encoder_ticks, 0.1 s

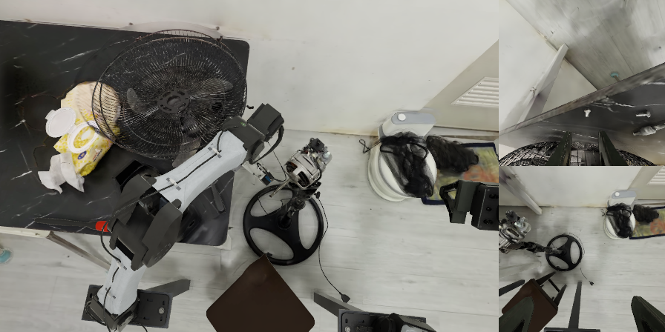R joints -12 77 98 -84 -7 -12, 277 -349 312, 47 3 -88, 3 -100 -2, 92. L joints -35 132 106 -58 -20 95, 417 87 42, 28 21 -94, -77 63 -9, 27. Camera 134 23 820, 30 3 -95, 9 -100 0
1908,2926,3160,1097,1967,1912,92,1648,3547,3257,1389,1824,3126,27

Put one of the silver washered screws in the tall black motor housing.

1908,2926,3160,1097,1967,1912,92,1650,3551,3251,1393,1825,3129,27
